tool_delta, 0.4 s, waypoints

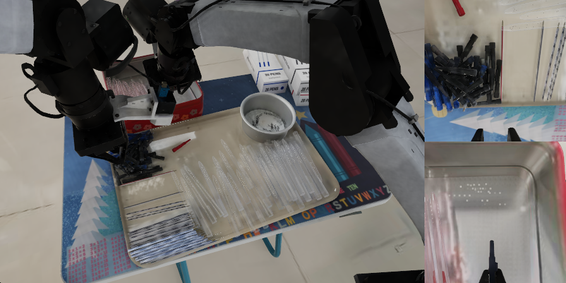R -77 442 513, -15 87 46, 93 -3 36, 6. L -144 402 296, 12 99 4, 33 0 -94, 22. Camera 491, 3 78 63, 100 -4 0

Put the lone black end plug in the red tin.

R521491507504511500494 L500500500500500500499
